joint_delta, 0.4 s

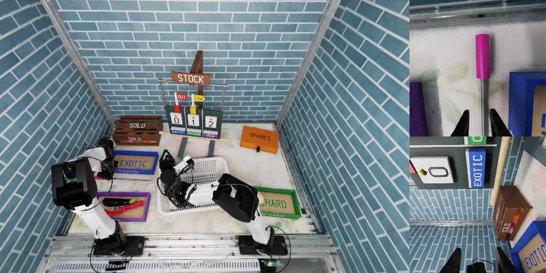R joints 65 118 68 50 52 90, 339 120 209, 97 24 -1, -1 -1 -100, 40. L joints 16 106 67 -45 -19 -70, 316 451 42, 0 34 -94, 100 -6 -2, 25. Camera -126 -51 893, 64 -1 -76, -1 -100 1

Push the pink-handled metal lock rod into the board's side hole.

R500500500500500500499 L514519488550501516499
